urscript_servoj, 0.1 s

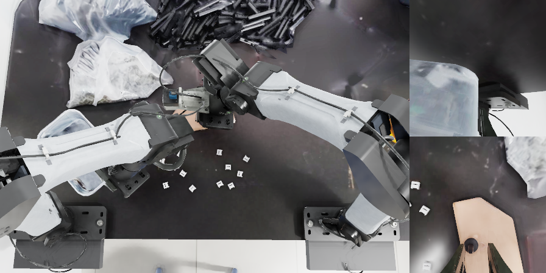R joints 47 105 64 -29 -17 -41, 236 12 54, 2 44 -90, 100 1 3, 28. L joints -58 96 54 -81 -5 -16, 86 201 73, -20 50 -84, -72 -66 -21, 6. Camera 1 1 865, 22 0 -98, 1 -100 0
servoj([0.8185, 1.8332, 1.1219, -0.4991, -0.2940, -0.7126]) # right
rq_move(178) # right
servoj([-1.0151, 1.6673, 0.9370, -1.4066, -0.0913, -0.2708]) # left
rq_move(238) # left

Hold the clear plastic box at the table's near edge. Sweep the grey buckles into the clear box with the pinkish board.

servoj([0.8152, 1.8762, 1.0982, -0.4901, -0.2945, -0.7332]) # right
rq_move(188) # right
rq_move(255) # left
